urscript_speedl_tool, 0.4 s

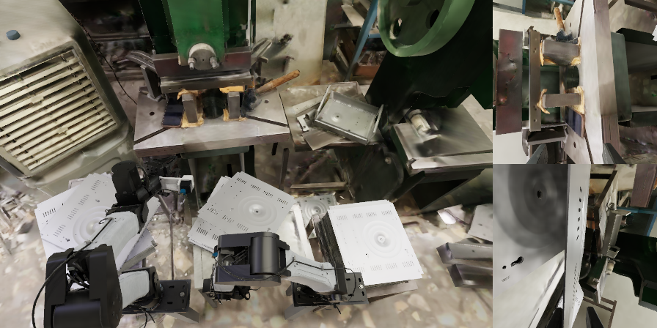R 42 927 279, 33 46 83, 14 -89 43, 20. L -211 721 462, 43 34 83, 3 92 -39, 44. Camera 880, 1 84 54, 100 -1 0

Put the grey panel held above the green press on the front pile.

speedl(in_tool([0.014, -0.085, 0.015, 0.24, 0.19, 0.02]), a=5) # right
rq_move(156) # right
speedl(in_tool([0.000, 0.000, 0.000, 0.00, 0.00, 0.00]), a=5) # left
rq_move(139) # left
